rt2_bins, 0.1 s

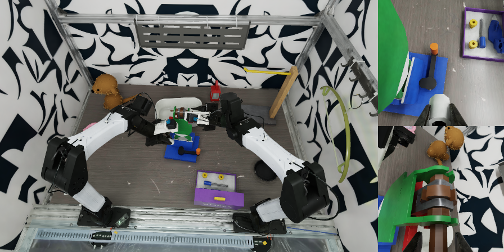R 347 -37 261, 50 76 -42, 71 -8 70, 34. L 277 62 164, 0 -69 -73, -100 1 0, 20. Camera -169 -36 925, 56 2 -82, 4 -100 0

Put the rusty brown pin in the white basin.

0 128 128 128 128 128 128 160 119 121 119 147 129 128 255
